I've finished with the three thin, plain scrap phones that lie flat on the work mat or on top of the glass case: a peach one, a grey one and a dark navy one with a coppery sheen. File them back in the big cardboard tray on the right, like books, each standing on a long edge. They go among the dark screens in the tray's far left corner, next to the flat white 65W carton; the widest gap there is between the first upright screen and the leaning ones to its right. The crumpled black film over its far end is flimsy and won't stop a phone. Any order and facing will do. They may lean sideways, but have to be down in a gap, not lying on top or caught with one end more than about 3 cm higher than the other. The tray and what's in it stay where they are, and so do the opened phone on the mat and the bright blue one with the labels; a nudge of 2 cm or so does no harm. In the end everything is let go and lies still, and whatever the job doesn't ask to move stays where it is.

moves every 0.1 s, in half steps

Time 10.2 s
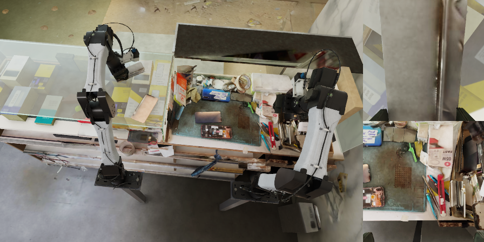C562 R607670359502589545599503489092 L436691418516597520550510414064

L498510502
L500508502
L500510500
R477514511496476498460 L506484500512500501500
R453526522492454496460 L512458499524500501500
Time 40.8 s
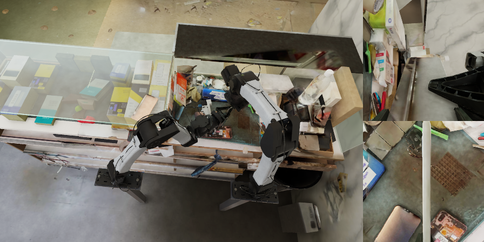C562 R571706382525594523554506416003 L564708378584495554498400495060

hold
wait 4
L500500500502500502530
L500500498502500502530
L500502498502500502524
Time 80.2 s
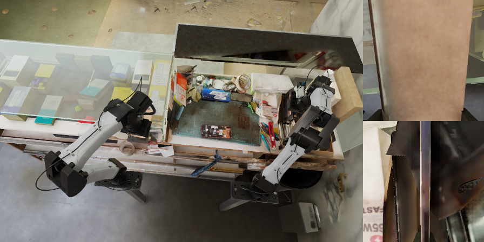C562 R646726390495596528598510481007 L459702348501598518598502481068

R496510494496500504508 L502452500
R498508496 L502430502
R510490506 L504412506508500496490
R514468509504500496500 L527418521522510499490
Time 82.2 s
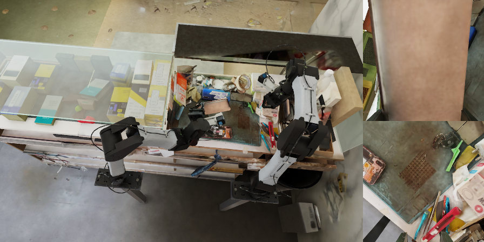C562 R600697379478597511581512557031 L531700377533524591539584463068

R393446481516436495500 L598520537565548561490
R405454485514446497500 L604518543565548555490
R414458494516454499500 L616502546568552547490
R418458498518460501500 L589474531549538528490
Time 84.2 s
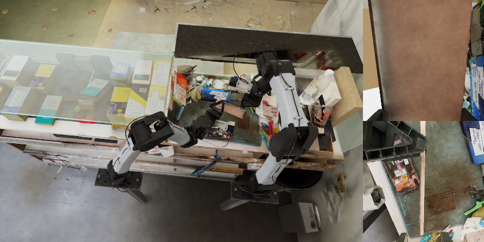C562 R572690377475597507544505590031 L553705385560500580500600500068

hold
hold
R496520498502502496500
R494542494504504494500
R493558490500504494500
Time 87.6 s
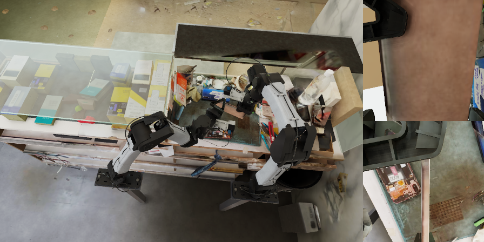C562 R570703376478597508546503589005 L554704385560499580502600500089

R498498504 L496508498
R498498504 L498512498
R498498504 L496512498
R498498504 L498512498
R498498504 L498512498
R498498504 L481512477
R500498504 L464512456
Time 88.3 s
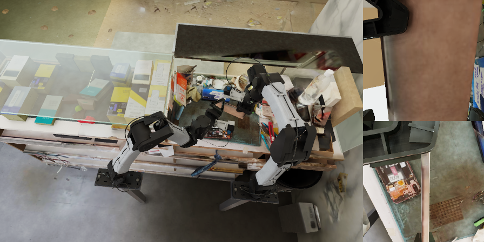C562 R570703376478597508546503589005 L552704384560499580502600500089

R541498516502526500495 L451510437
R583500526502552500495 L452500429
R616500536502574500495 L471498444
R630502537502584500495 L488502467
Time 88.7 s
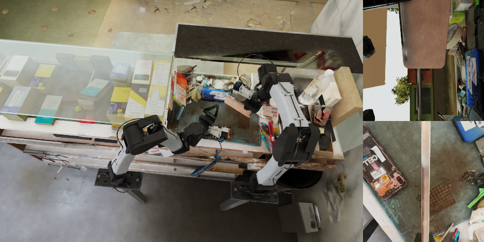C562 R582703379481597514566502575005 L545704376560499580501600500089

R628502535500588500495 L493506486
R628502537500588500495 L495506488
R630504539500590500495 L497506488
R632502539502590500495 L499504488
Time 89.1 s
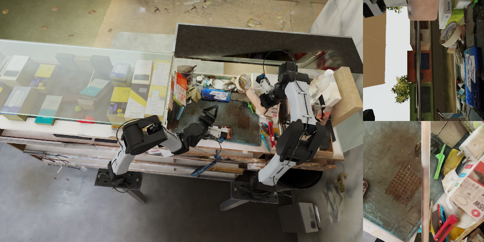C562 R603704384489597521592502539005 L544704376559500580501600500089

R632502537502590500495 L501504490
R634500537502592500495 L500502492
R635504531502580500495
R635508523502568498495
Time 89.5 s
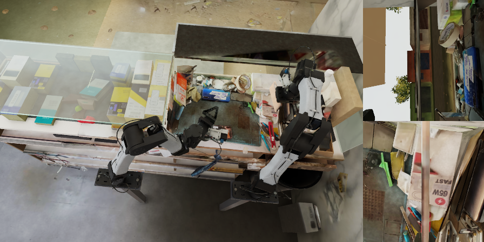C562 R621704389497597524600503501005 L544705375559500580500600500089

R626514510500546498495
R616516502500526498495
R574512498500512498495
R538506496
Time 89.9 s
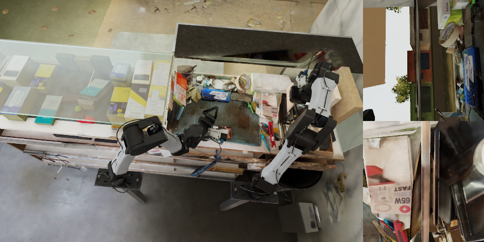C562 R640707390502597524598503479005 L544705375559500581500600500089

R514500499
R508498502
R506498502
R506498502
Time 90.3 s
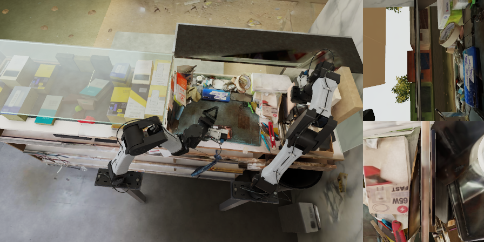C562 R641707390503597525598502479005 L544705375559500581500600500089

R506500500
R504502498
R502504500
hold
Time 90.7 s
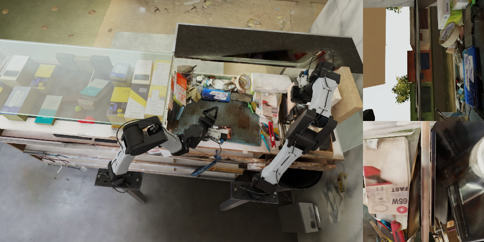C562 R641707390503597525598502481005 L544705374559500581500600500089

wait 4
R502504498
R504510498
R504522498
R502534496
R499548490
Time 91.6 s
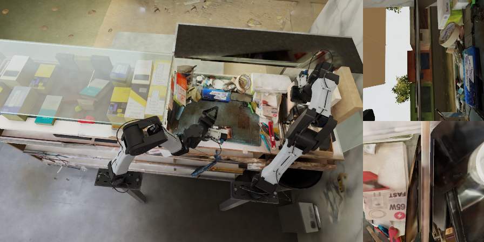C562 R642709391504596526598501481005 L544705374559500581500600500089

R495550486494502504495
R501558486496502506495
R505568486498502508495
R507580484497502510495
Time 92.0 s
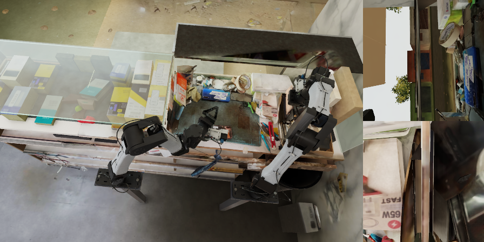C562 R643716391504596527598502480005 L544705374559500581500600500089

R505588482497500514495
R497568484495500514495
R491544486495500512495
R491526490498500508496
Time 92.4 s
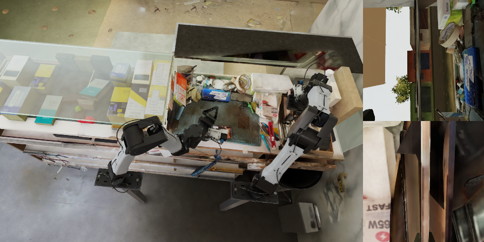C562 R644724391500597526598505480005 L544705374559500581500600500089

R492516492
R493516490
R493516490
R494512492
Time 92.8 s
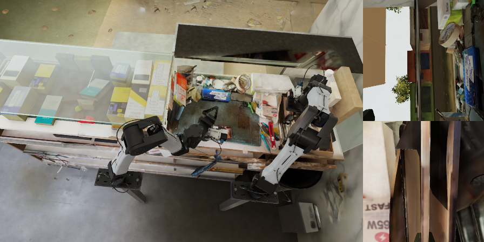C562 R644726390499597525598506480005 L544705374559500581500600500089

R496504496
hold
hold
hold
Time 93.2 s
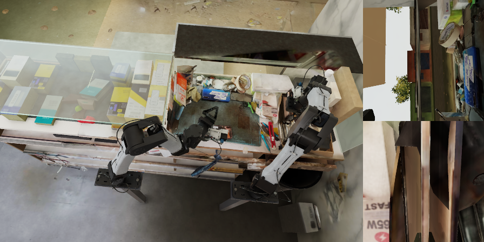C562 R643726389498597525598507480005 L544705374559500581500600500089

hold
R498500500500498500514
R498500500500498500508
R500498498500500500505
R500500498
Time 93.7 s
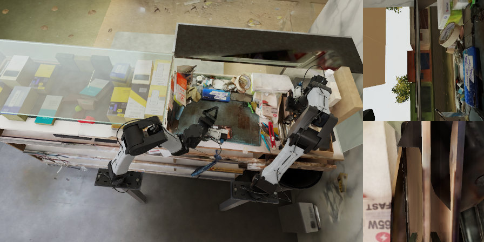C562 R643726390497597526598508480013 L544705374559500581500600500089

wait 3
R504498498
R504498498
R506480498
R508462498
R508426496
R512392505506500494500
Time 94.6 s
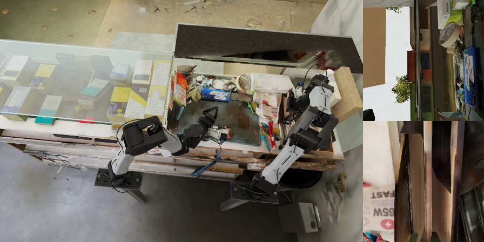C562 R642722387495598522597510479013 L544705374559500580500600500089

R504370502508498492500
R496356496508498492500
R498388500510498493500
R503426510512498491500
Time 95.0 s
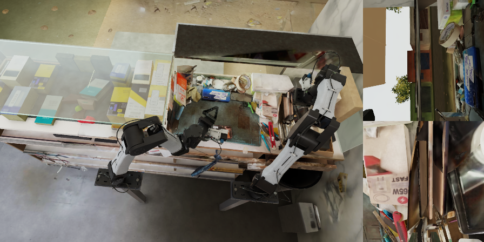C562 R642706386496597523597509479013 L544705374559500580500600500089

R504464506508498494500
R500480502
R500480502
R500480502
R500480502
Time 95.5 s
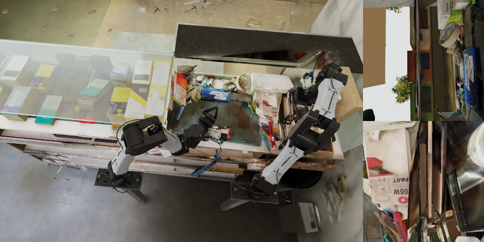C562 R642705386497597524598508480013 L544705374559500580500600500089

R502482504
R500486502
R500490502
R500494500
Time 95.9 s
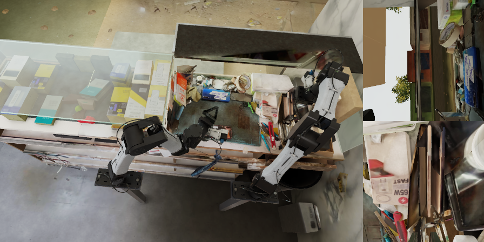C562 R642703387498597526598508480013 L544705374559500580500600500089

hold
hold
hold
hold
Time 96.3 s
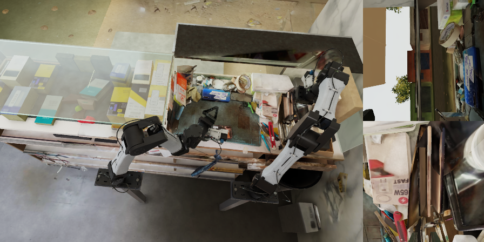C562 R642702387498597526598508481013 L544705374559500580500600500089

hold
hold
hold
hold
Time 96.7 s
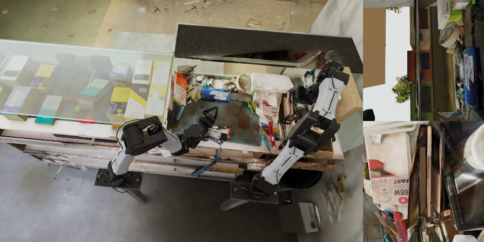C562 R642702387498597526598508481013 L544705374559500580500600500089

hold
hold
hold
hold
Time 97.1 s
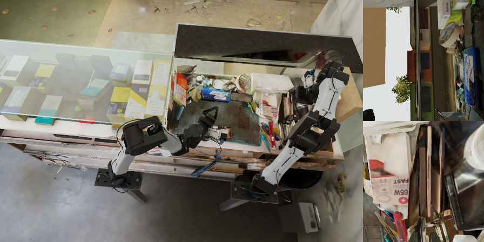C562 R642702387498597526598508481013 L544705374559500580500600500089

done
